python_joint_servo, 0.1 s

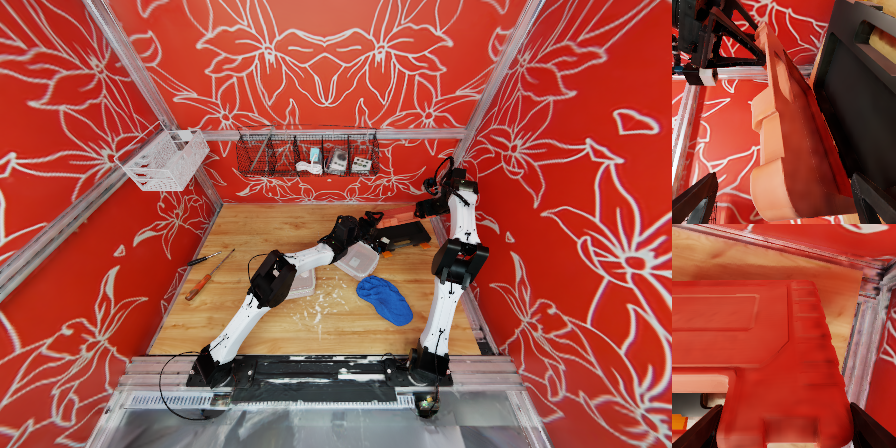R joints -17 138 145 -73 -15 -28, 535 -432 159, 45 11 -88, 23 -97 0, 84. L joints -44 148 116 24 8 92, 490 -225 143, 59 -79 -13, -7 11 -99, 96. Camera -61 -56 790, 65 0 -76, 0 -100 -1
right.servo_j([-0.291, 2.413, 2.528, -1.266, -0.255, -0.491])
right.gripper.move(0.084)
left.servo_j([-0.776, 2.586, 2.027, 0.428, 0.137, 1.612])
left.gripper.move(0.096)

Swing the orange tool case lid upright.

right.gripper.move(0.079)
left.servo_j([-0.779, 2.579, 2.074, 0.367, 0.126, 1.606])
